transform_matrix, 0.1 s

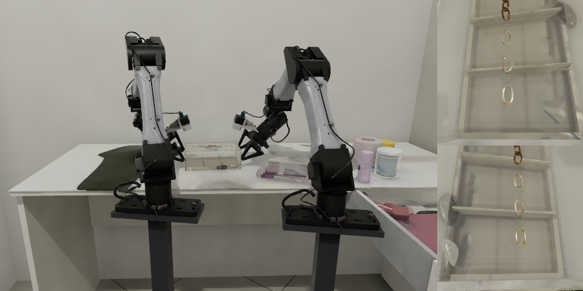R 409 26 46, -5 71 -71, 96 23 16, 83. L 356 237 46, 28 -66 -70, -96 -23 -16, 82. Camera -672 -40 363, 96 13 -26, 14 -99 0
right matrix: -0.279 0.959 -0.055 0.409 0.667 0.235 0.707 0.026 0.690 0.161 -0.705 0.046; gripper: 0.083
left matrix: 0.058 -0.958 0.280 0.356 -0.718 -0.235 -0.656 0.237 0.694 -0.163 -0.701 0.046; gripper: 0.082

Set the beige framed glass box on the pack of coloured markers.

right matrix: -0.301 0.950 -0.087 0.396 0.612 0.262 0.747 0.048 0.732 0.171 -0.660 0.062; gripper: 0.082
left matrix: 0.030 -0.962 0.270 0.357 -0.658 -0.222 -0.720 0.211 0.753 -0.156 -0.640 0.063; gripper: 0.081
